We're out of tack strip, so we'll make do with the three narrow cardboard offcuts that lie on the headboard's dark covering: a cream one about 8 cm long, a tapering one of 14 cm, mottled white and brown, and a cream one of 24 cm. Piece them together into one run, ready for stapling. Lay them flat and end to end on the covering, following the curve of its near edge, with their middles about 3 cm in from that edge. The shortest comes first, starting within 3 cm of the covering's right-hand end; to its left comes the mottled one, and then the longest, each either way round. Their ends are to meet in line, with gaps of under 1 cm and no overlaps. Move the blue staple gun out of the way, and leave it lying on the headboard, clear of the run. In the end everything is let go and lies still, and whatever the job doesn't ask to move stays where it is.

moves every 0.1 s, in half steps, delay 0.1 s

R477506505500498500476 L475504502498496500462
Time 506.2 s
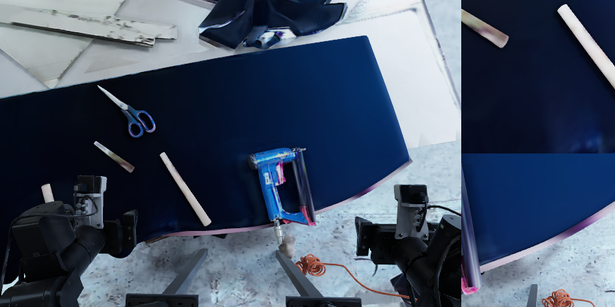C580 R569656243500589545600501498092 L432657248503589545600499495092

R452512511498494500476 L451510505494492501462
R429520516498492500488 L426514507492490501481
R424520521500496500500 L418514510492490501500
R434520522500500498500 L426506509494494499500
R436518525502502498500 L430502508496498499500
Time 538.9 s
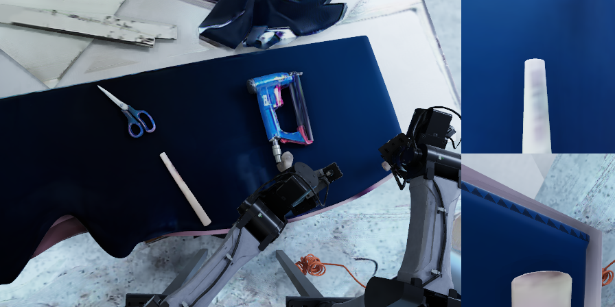C580 R601695279530594515558495419024 L545688265563572528545496411015

L496490497
L496490497
L496490497
L496492497
L496494497
L498498500
hold
L498504500
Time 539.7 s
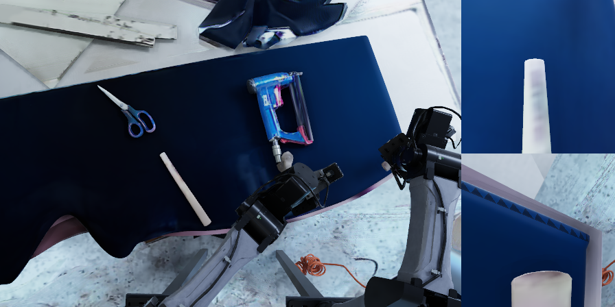C580 R601695279530594515558495419024 L545686265564572529545496411015

L498504500
L498506500
L498506500
L498506500
L498504500
L500504500
hold
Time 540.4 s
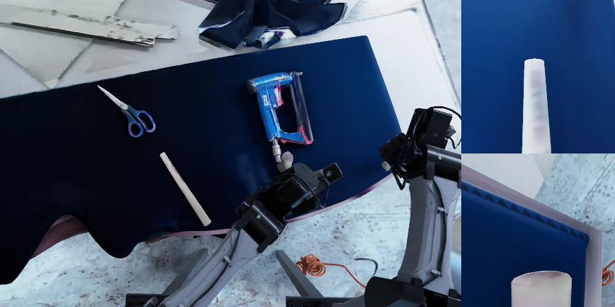C580 R601695279530594515558495419024 L544686264563572529545496411015

R500512502
R501522504500504500490 L500504500
R502528502 L500504500
R501532504 L500504500
R501536504500506500490 L500504500
R503540505500506500490 L500504500
R503542505500508500490 L500504500
R503536505500506500490
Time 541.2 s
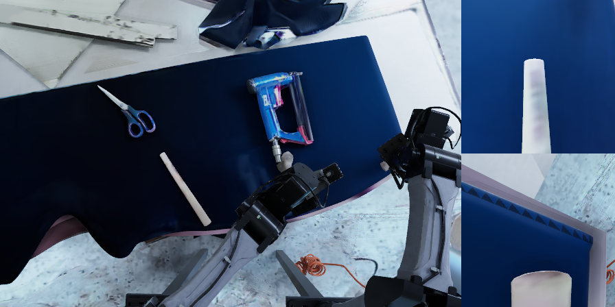C580 R601697279530594515558495418024 L544686264563572529545496411015

R503534505
R502530502
R502528502
R502526500
R502524502
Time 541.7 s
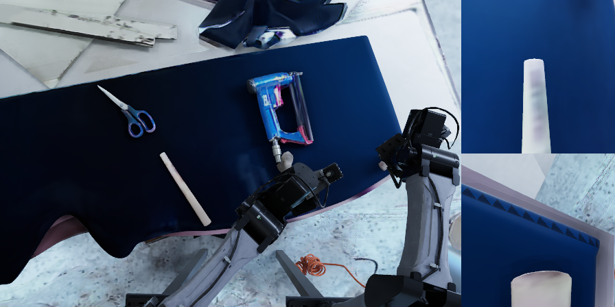C580 R601699280530594515557495418024 L544686264563572529545496411015

R502524500
R502522500
R502518500
R502510502
R502504502
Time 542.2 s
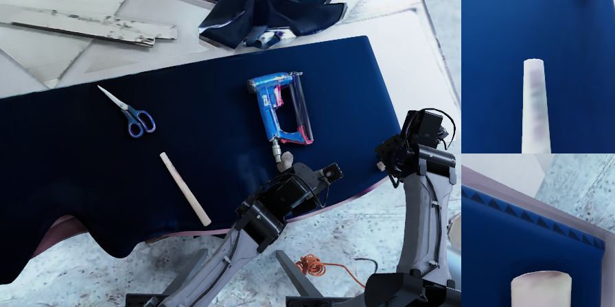C580 R601702280530594514556495417024 L544686264563572529545496411015

hold
hold
hold
hold
hold
R500500498500500498526
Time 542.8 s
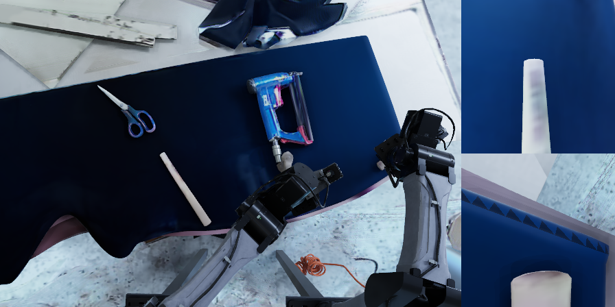C580 R602702280530594515556495417024 L544686264563572529545496411015

R500500498500500498526
R500498498500500498522
hold
hold
hold
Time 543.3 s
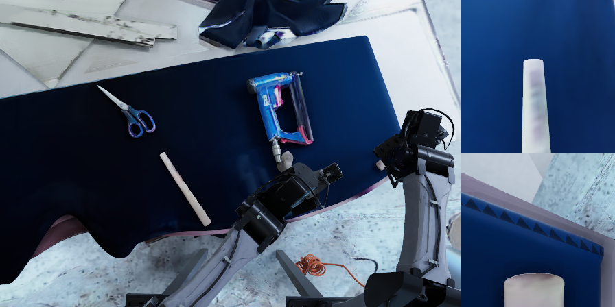C580 R602703280531594514555494417049 L544686264563572529545496411015

R498468500
R498438500
R498410500
R507392495 L520506501
R511400479497498504500 L540508500
R507436469491498507500 L546508501
R521456455489496508540 L565512500
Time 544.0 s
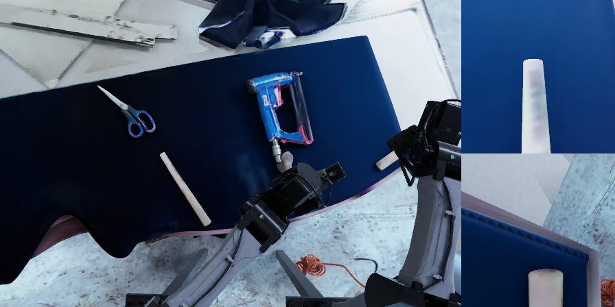C580 R604685282534592521554499416049 L547686265563572529545497411015

R532464450488494510540 L575514501
R533464454492494511522 L576514503
R533462458495492509500 L579524500498500502490
R525470465497490508500 L571528499
R519478468497490508500 L566528502
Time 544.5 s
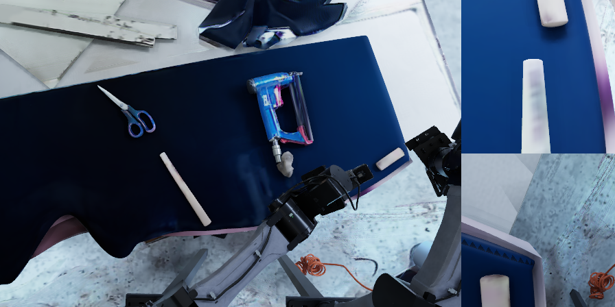C580 R613678275532593518553498415091 L562688265565571529543497410015

R509480477497490508500 L544526501
R502478484499490506500 L533530499
R498476490501490504500 L524532500
R496480489501492504500 L526532502
R498480490501494504500 L526532500
